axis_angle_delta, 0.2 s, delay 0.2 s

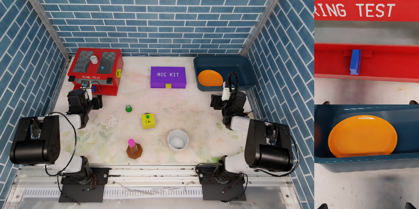R 381 -351 82, 86 -1 -50, -3 -100 -2, 73. L 389 322 72, 85 2 -53, 0 -100 -3, 75. Camera -118 -8 833, 51 -1 -86, -1 -100 1

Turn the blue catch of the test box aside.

right position: 2.0 -0.9 4.4; rotation: 0.19 0.83 0.53 11.1; gripper: 3.3
left position: 2.6 2.0 0.7; rotation: -0.13 0.94 -0.30 10.1; gripper: 4.6
